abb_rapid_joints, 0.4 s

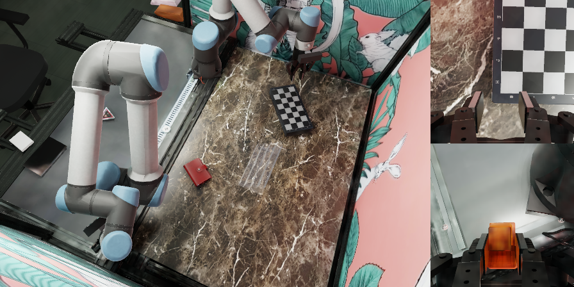R joints -312 -122 154 -108 -116 -230, 71 -510 78, -48 7 -87, 30 95 -9, 23. L joints -127 -91 132 -140 -99 44, 430 428 104, 12 -16 -98, -77 -64 1, 34. Camera 488 -523 1135, -20 42 -89, 90 44 0
T_ROB_R: MoveAbsJ [-311.6,-121.5,153.8,-108.1,-115.9,-230.0], vmax, fine, tool0;
T_ROB_R: g_MoveTo 23.5;
T_ROB_L: MoveAbsJ [-126.7,-90.6,132.2,-139.8,-98.5,44.1], vmax, fine, tool0;
T_ROB_L: g_MoveTo 33.8;

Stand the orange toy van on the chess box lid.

T_ROB_R: MoveAbsJ [-309.7,-122.2,151.2,-104.5,-115.5,-228.1], vmax, fine, tool0;
T_ROB_R: g_MoveTo 8.7;
T_ROB_L: g_MoveTo 34.0;
